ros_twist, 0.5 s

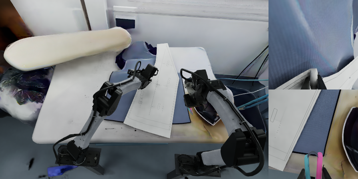R 284 -249 151, 21 6 -98, 28 -96 0, 22. L 545 -13 39, 75 -3 -66, 63 -26 73, 9. Camera -143 19 934, 53 3 -84, 7 -100 1

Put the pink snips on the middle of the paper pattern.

right_twist: {linear: {x: 0.000, y: 0.000, z: 0.000}, angular: {x: 0.00, y: 0.00, z: 0.00}}
right_gripper: {position: 0.000}
left_twist: {linear: {x: 0.045, y: -0.032, z: -0.030}, angular: {x: -0.10, y: -0.16, z: 0.27}}
left_gripper: {position: 0.000}
